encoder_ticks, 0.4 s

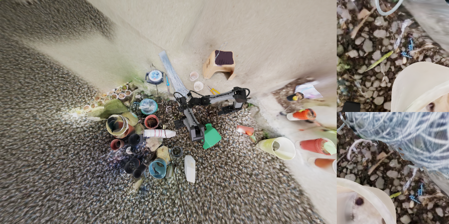R joints 72 118 75 -18 16 46, 196 168 300, 41 36 -83, 41 -89 -19, 6. L joints -3 51 20 -41 5 -22, 167 251 293, 29 -10 -95, 27 -95 18, 6. Camera -78 473 1327, 22 -6 -97, -28 -96 0
2866,3390,2907,1846,2232,2569,6,2009,2633,2277,1577,2101,1802,6

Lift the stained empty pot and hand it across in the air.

2865,3395,2903,1838,2231,2566,0,2008,2626,2276,1574,2121,1815,30
